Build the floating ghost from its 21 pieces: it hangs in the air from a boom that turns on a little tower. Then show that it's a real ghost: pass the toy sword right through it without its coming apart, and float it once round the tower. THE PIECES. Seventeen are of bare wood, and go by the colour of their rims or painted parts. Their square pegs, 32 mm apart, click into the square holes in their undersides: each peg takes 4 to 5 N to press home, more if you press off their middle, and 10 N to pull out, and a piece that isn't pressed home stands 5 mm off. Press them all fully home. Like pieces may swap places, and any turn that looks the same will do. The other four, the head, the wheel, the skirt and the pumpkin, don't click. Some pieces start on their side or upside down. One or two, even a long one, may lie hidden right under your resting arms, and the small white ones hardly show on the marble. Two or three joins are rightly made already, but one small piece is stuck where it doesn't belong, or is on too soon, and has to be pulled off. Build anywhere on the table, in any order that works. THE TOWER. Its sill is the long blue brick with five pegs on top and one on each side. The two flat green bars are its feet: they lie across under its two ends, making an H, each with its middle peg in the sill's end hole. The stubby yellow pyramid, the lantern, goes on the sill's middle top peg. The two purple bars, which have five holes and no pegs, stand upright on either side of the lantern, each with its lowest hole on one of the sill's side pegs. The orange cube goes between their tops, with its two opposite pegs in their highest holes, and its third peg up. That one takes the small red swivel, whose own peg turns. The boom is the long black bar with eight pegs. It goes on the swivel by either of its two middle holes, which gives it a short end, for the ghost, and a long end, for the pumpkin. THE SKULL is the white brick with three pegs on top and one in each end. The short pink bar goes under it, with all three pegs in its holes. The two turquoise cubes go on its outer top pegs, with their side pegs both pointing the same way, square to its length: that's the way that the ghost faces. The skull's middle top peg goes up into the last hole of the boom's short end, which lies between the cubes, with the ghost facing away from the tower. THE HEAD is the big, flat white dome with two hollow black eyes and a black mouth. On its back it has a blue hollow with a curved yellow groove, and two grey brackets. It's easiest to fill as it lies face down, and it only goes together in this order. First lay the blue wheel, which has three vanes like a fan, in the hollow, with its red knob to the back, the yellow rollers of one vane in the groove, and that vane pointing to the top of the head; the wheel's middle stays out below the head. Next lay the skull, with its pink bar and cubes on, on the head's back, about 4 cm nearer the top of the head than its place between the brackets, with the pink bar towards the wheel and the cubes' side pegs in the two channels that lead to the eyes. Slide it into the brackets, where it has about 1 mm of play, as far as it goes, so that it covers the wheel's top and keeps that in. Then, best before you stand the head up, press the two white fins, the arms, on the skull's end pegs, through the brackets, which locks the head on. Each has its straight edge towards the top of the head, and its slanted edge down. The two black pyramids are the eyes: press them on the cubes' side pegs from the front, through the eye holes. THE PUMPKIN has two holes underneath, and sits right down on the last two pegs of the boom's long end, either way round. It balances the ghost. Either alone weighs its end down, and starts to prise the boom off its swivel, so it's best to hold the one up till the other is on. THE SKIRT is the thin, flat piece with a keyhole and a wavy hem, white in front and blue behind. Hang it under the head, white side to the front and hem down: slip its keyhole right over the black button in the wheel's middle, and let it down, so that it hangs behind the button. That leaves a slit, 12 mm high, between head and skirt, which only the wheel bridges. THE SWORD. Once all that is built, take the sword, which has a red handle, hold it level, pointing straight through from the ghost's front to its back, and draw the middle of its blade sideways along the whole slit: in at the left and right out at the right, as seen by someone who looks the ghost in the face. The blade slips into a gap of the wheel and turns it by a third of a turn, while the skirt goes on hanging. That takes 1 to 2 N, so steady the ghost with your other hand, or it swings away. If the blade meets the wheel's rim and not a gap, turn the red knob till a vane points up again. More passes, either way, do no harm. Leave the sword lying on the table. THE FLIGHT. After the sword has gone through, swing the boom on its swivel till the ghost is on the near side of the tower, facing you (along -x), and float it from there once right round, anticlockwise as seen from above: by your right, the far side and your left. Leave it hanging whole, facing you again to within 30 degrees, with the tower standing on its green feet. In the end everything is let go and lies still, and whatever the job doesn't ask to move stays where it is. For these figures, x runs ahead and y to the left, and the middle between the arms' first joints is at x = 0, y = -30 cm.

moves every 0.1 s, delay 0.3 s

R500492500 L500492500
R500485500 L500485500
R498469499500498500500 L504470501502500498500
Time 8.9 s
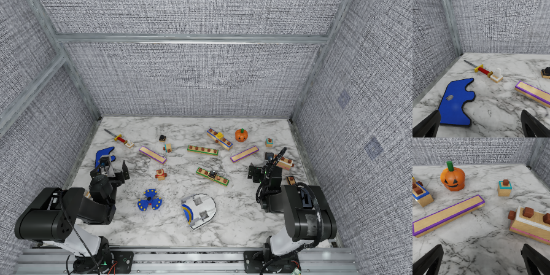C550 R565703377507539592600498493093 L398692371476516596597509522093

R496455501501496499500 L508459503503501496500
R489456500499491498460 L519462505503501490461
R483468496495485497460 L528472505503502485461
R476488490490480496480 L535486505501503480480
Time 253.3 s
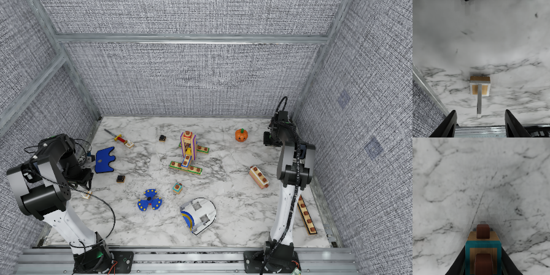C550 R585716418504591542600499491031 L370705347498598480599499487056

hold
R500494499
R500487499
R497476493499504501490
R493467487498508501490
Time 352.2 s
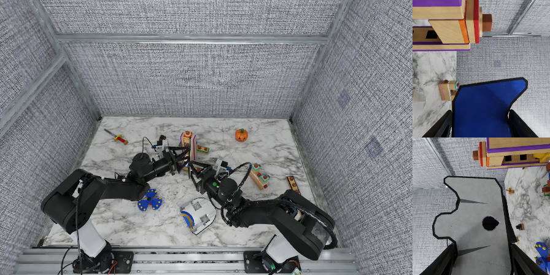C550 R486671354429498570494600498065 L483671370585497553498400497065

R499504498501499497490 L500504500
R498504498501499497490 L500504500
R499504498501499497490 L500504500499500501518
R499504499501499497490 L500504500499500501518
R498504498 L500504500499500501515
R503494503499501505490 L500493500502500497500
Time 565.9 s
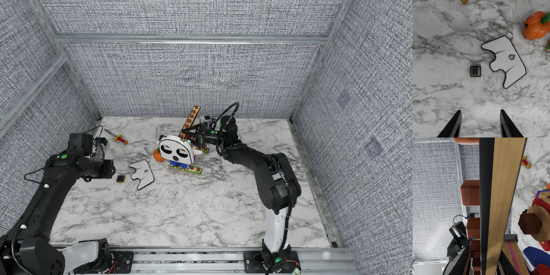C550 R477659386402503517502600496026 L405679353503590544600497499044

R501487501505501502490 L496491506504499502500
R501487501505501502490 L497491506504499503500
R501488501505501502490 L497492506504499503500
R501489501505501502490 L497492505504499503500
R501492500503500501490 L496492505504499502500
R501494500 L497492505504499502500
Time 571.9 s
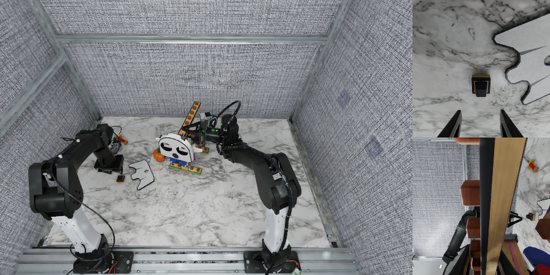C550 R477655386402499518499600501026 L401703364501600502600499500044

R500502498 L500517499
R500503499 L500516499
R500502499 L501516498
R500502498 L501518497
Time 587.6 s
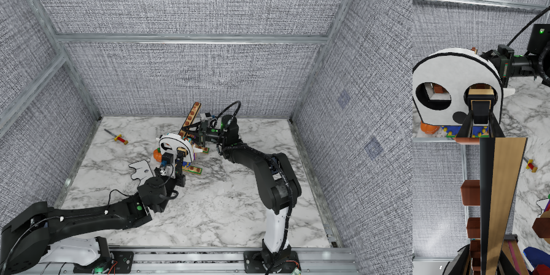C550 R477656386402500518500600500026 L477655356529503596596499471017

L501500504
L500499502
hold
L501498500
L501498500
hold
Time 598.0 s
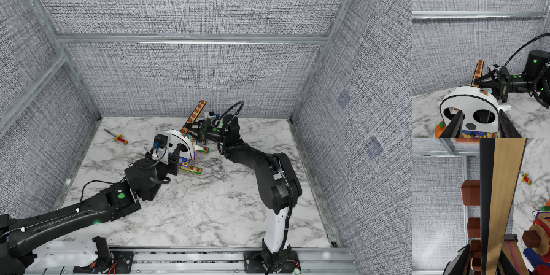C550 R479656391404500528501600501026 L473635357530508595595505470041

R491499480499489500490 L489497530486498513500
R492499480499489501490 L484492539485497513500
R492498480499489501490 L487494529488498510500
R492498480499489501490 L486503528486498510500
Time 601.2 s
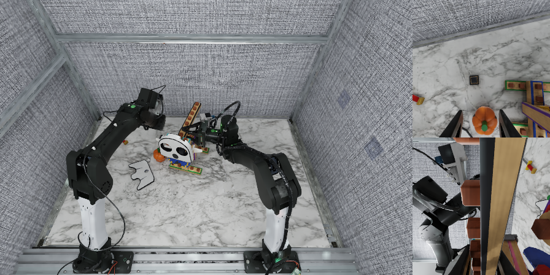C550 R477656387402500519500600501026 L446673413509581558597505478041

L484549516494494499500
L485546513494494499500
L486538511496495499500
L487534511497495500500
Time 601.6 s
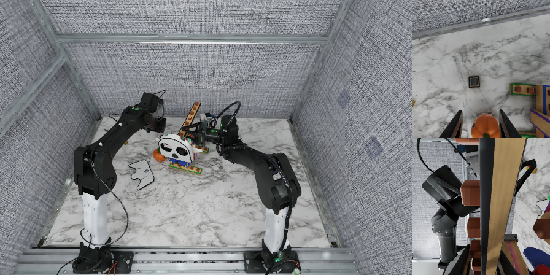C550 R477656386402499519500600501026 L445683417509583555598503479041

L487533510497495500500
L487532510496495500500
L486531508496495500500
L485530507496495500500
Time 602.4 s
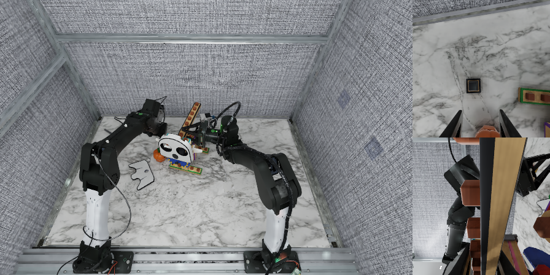C550 R477656386402499518499600501026 L444694419510585552598500481041

L486525506496495501500
L486521505497495501500
L486520504497495501500
L486518504497495501500
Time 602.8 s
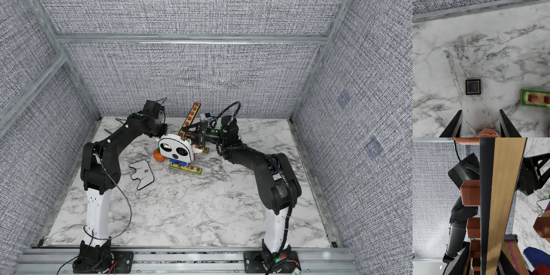C550 R477656386402499518499600501026 L444697420510585552598500481041

L485519504496495501500
L485519503496495501500
L485519503496495501500
L486519503496496501500
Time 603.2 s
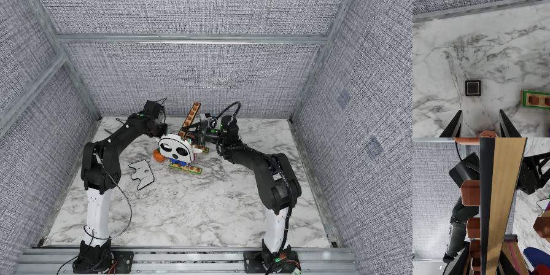C550 R477656386402499518499600501026 L444697420510585552598499481041

L486519503496496501500
L486519503496496501500
L486519503496496501500
L485519503496496501500
L487516503497496501500
L491510502498497501500
L493509502498497501500
L493509502498497501500
L493509502499497501500
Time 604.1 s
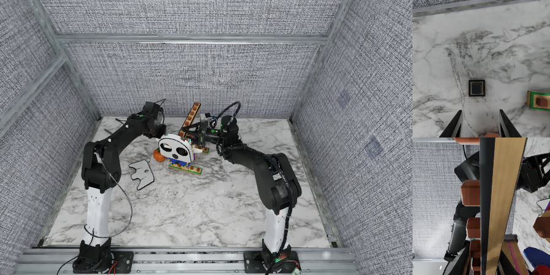C550 R477656386402499518499600501026 L442700421509586551599499483041

L493509502499497501500
L493509502498497501500
L493509502498497501500
L493509501498497501500
L493509502498497501500
L493509502498497501500
L493509501498498501500
L493509501498498501500
L494516505498497501500
L494523509498497501500
L494522509499497501500
L495522512499497501500
L495515514
L495513515501497501500
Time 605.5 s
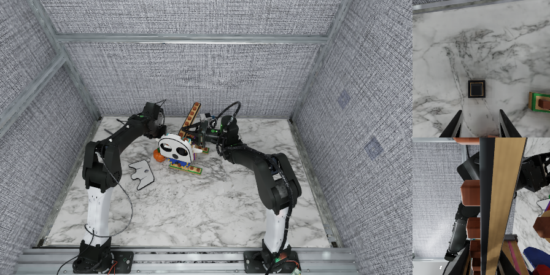C550 R477656386402499518499600501026 L442703421509586550599499483041

L495513514502497501500
L494510512502497501500
L494509512501497501500
L494510512
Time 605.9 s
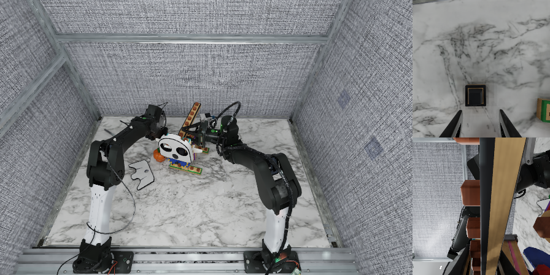C550 R477656386402499518499600501026 L443708423509587548599499483041

L494512512
L493512510
L493509508
L492505508501497501500
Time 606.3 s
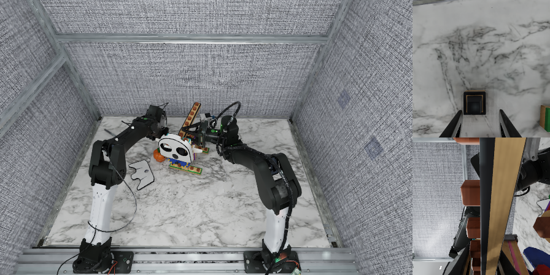C550 R477656386402499518499600501026 L443710425509587549599499483041

L492503508502497501500
L492502508502497501500
L492503507501497501500
L492503506
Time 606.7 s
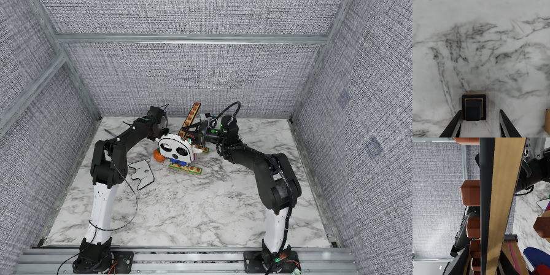C550 R477656386402499518499600501026 L443712425509587549599499483041

L492504505
L492504505
L492504505
L492504505
L492504505
L492503505
L493503504
L495501503
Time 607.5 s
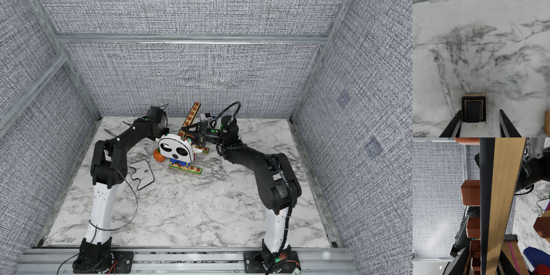C550 R477656386402499518499600501026 L443712426509586549599499483041

L496501503
L496501503
L496501503
L496501503
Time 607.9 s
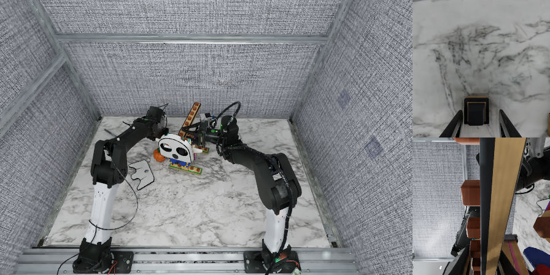C550 R477656386402499518499600501026 L442712426509587549599499484041

L496501502
L496501501
L497501500
hold
hold
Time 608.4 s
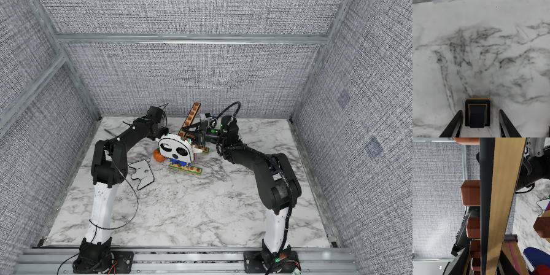C550 R477656386402499518499600501026 L442712427508586550599499485041

L499500500500500500460
L499500500500500500460
L499500500500500500482
L500500500500500500483
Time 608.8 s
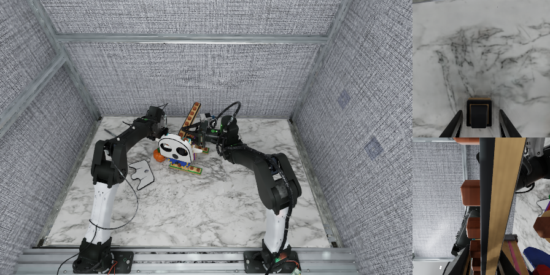C550 R477656386402499518499600501026 L442712427508586550599499485030

L500500500500500500482
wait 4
L500494500
L500489500
L499473494501503501490
L498461487502505501490
L497447476505511503490
L497429468510516503490
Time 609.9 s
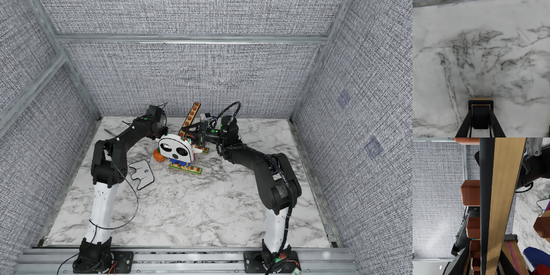C550 R477656386402499518499600501026 L442711427508586550599499485019

L499420464515521503490
L502421468518524503490
L505431471519525504490
L506442472519526505490
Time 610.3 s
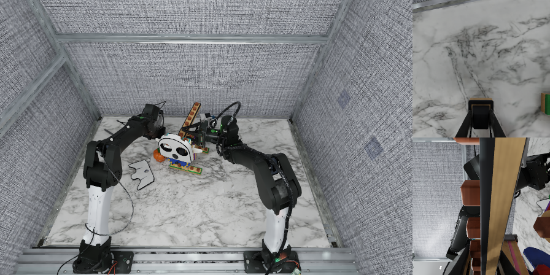C550 R477656386402499518499600501026 L440702420509586551597503478019

L507450471518526505490
L507451472519526506490
L508448473521526506490
L509448473522526506490
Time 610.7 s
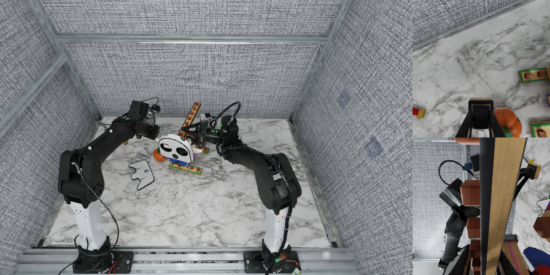C550 R477656386402499518499600501026 L439683411517578560591512459019

L510450473523525506490
L510452473523525507490
L510455474523524507490
L510456474524524508490
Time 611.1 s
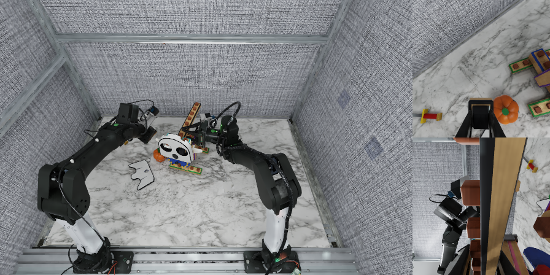C550 R477656386402499518499600501026 L439672402525570567579525444019

L510458474524524508490
L510460473525523508490
L511461473525523508490
L511462473526522509490
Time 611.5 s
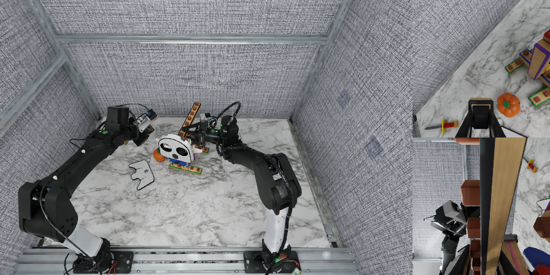C550 R477656386402499518499600501026 L440662395534559573564542436019

L512463474526521509490
L511464474527521509490
L511466474527520509490
L511468474528520509490
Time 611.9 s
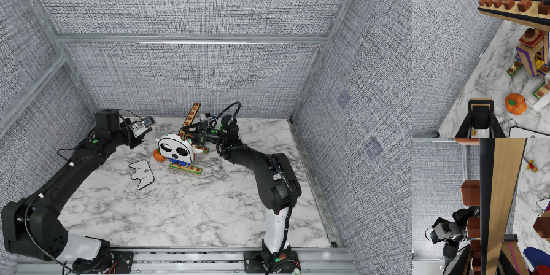C550 R477656386402499518499600501026 L441653388543548576548560436019

L512469474528519509490
L512470474528519509490
L512471474529518510490
L512472474530517510490
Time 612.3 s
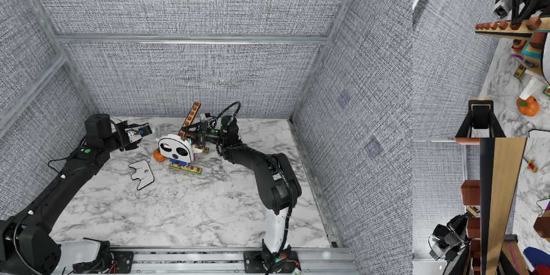C550 R477656386402499518499600501026 L442647382551536578531577444019

L512475473530517510490
L512475474530516510490
L512476474531515509490
L512477473531514509490
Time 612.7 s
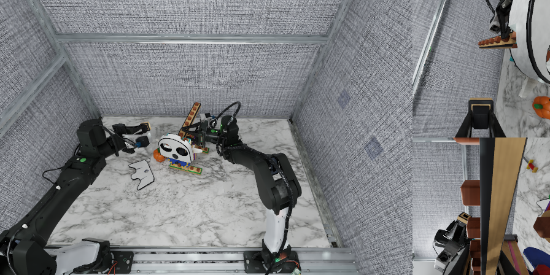C550 R477656386402499518499600501026 L444641376558524577517590460019

L516480466528513508490
L519481460525511507490
L524490455519509505490
L528500454513507503490
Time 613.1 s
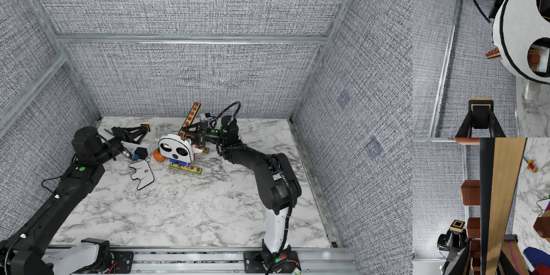C550 R477656386402499518499600501026 L446638371565512575505598481019

L524508462508504501490
L519521474505500500490
L515527484504498500490
L512527490503498500490
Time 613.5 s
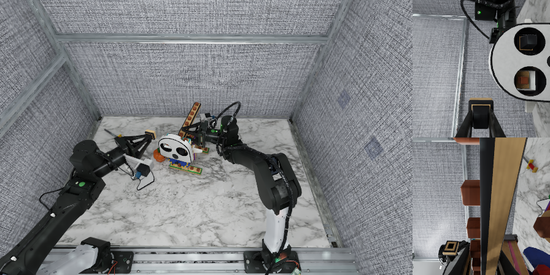C550 R477656386402499518499600501026 L454636358572504569499600496019

L508519495505498499490
L505511499506498498490
L505510500506499498490
L504506499506499498490
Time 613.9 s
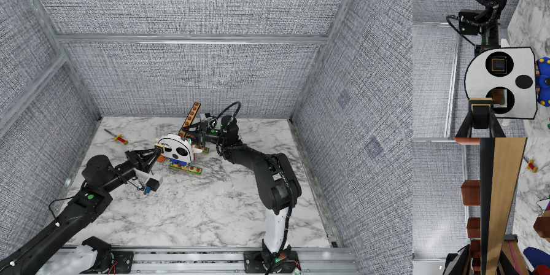C550 R477656386402499518499600501026 L460647353573506568497600494019

L504502499506500498490
L503500500506501498490
L503501501505501498490
L503503500504501498490
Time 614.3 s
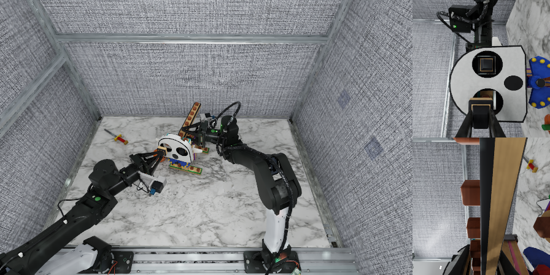C550 R477656386402499518499600501026 L461652355571506570497600495019

L503501498504502499490
L503500499504502499490
L503500499504502499490
L502499499504501499490
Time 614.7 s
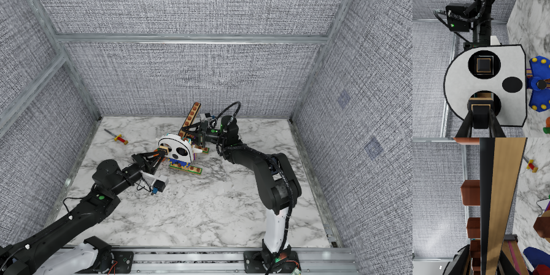C550 R477656386402499518499600501026 L461654356571505571497600496019

L501497496504501498490
L501496495505501498490
L501496495504501498490
L501498494503502499490
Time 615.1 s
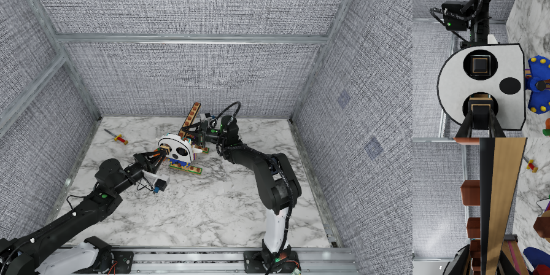C550 R477656386402499518499600501026 L462655358571505571497600496019

L501499494503502499490
L501499494503502499490
L500499494503501499490
L500499494
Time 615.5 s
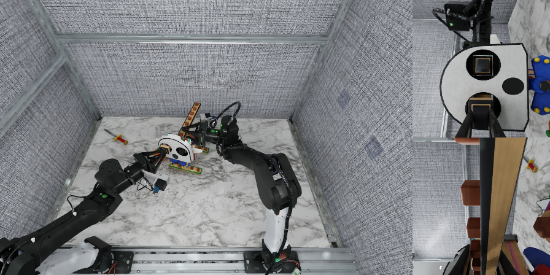C550 R477656386402499518499600501026 L462654358571503571498600498019

L500500494
L500500494
L501500494
L501499494
L501499494
L501499494
L501499494
L501499494
L501499494
L501499494
L501499495
L500496496
L500495497
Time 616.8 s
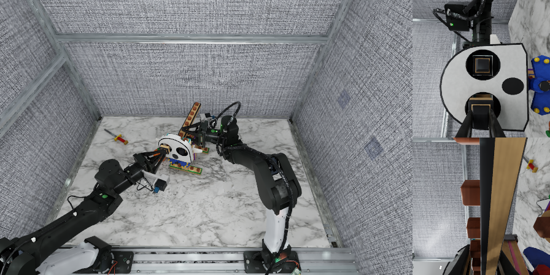C550 R477656386402499518499600501026 L462655358571503571498600498019

L500495497
L500496497
L500496497
L500497497
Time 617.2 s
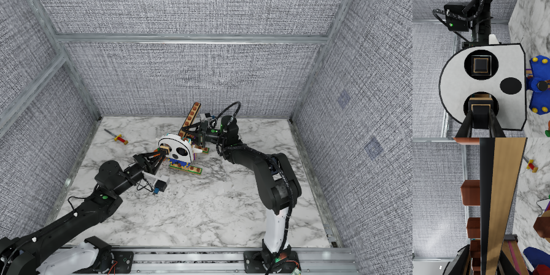C550 R477656386402499518499600501026 L462655358571502571498600499019

L501498500
L501499503
L501500504500501500490
L502501505
L502499506
L502497505
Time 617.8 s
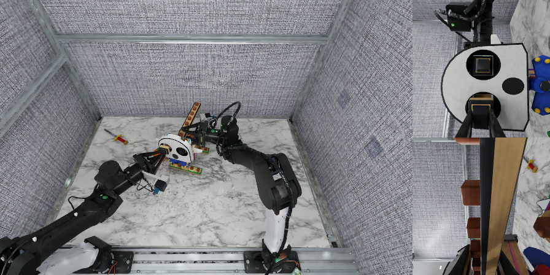C550 R477656386402499518499600501026 L462655358571501571498600500019

L502495503
L501493502502502499490
L501493501
L501493501
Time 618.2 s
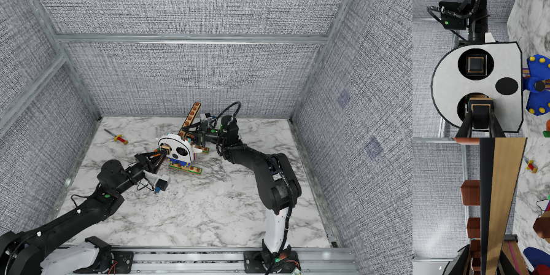C550 R477656386402499519499600501026 L462657359570503571498600498019

L501493501
L501493501
L501493501
L501493501
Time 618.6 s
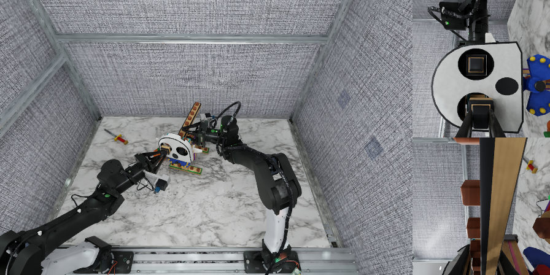C550 R477656386402499519499600501026 L462657359571503571498600498019

L501493501
L501493501
L501493501
L500495501
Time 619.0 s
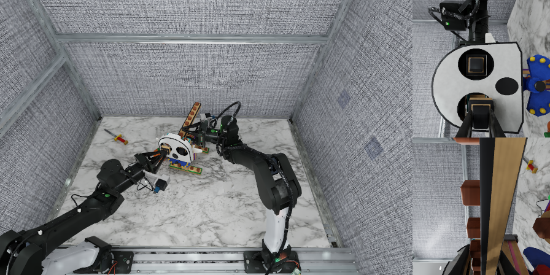C550 R477656386402499519499600501026 L462657359571503570498600498019

L500497501
hold
L499503500
L500503500
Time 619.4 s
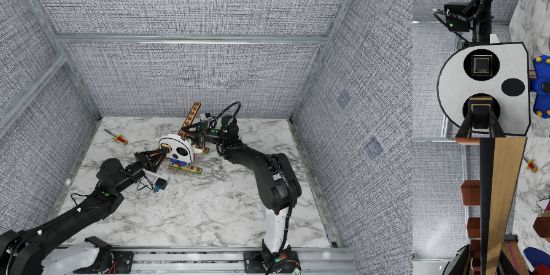C550 R477656386402499518499600501026 L463655360572501569499600500019

L500503500
L499503501
L499502502499499500490
L499502503
L499504503
L500503502
L500503500
L500502499
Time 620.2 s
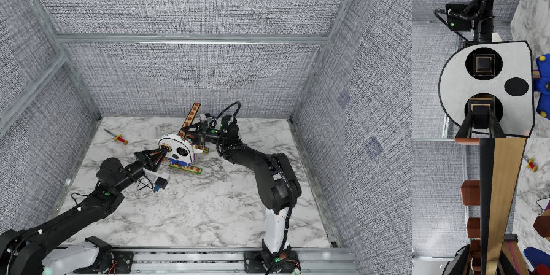C550 R477656386402499518499600501026 L463655360572501569499600500019

L500502499
L500502499
L500502499
L500502499
L500502499
L500502499
L499502500
L499502500
L499502500
L500502499
L499503500
L499502500
L499502500
L499502499
L499502499
L499502499
L500502499
L500502499
L499503500
L499503500
L499503499
L500503499
L500503499
L500502499
L500503500
L500503501
L500504501
L501504502
L501504504
L502504506498500501490
L502504507
L503501507
L502502506
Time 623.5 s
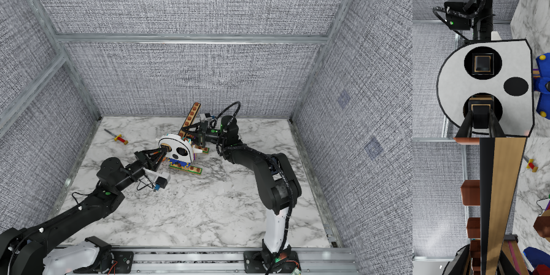C550 R477656386402499518499600501026 L463655361572501570499600500019

L502503504
L501502503
L501502502
L501502502
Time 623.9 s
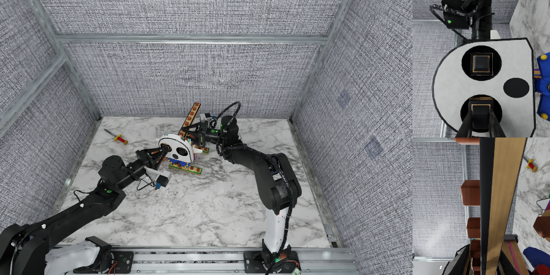C550 R477656386402499518499600501026 L463655362572502570498600499019

L501502502
L501502502
L501502502
L501502502
L501502502
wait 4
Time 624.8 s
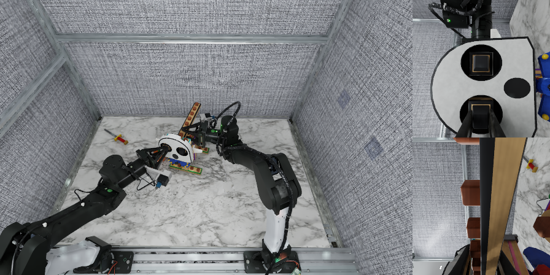C550 R477656386402499518499600501026 L463655363571502570498600499019

L501501504
L502500508500500499490
R496500491500496500490 L499499509500498499490
R492499481500491500490 L497499509500497499490
R487499470501485500490 L493500509500495500490
R484499462501481500490 L491500511500494500490
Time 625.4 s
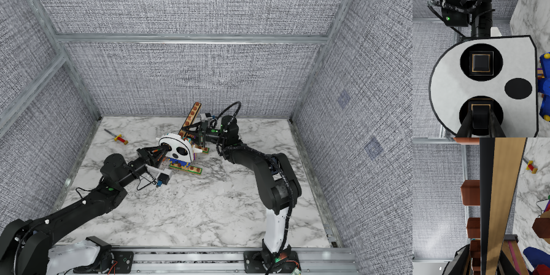C550 R477656387402499520499600501026 L464655364571502570498600499019

R481499453501477500490 L489499512500492500490
R479499445501473499490 L487499515500490500490
R477498441502471499490 L486500516500490499490
R476498437502469499490 L484500518500490499490
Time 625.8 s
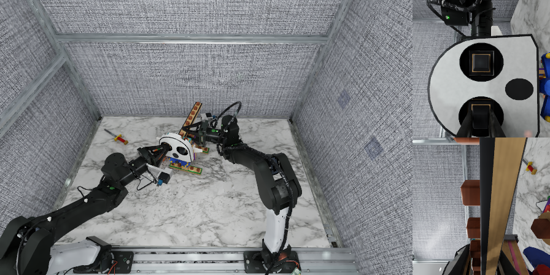C550 R477656387402499520499600501026 L464655365571501570498600500019

R476498438502469499490 L484500518500490499490
R476498438502469499490 L484501517500491499490
R476498438502469499490 L484499517499491500490
R476498438502469499490 L484497517498490502490
R477498439502469499490 L485497515497488502490
R477498439502469499490 L486497514498485502490
